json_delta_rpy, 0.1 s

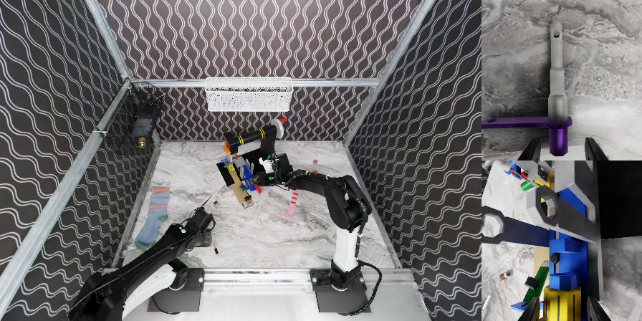R 414 -9 78, 33 68 -65, 37 -73 -58, 39. L 153 221 38, 32 -9 -94, -1 -100 9, 38. Camera -125 62 900, 63 0 -78, 0 -100 0

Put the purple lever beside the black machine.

{"right": {"position": {"x": 0.0, "y": 0.3, "z": -1.2}, "grip": 0.41}, "left": {"position": {"x": -0.3, "y": 0.2, "z": -1.9}, "rotation": {"roll": 0.2, "pitch": 0.3, "yaw": 0.0}, "grip": 0.40}}
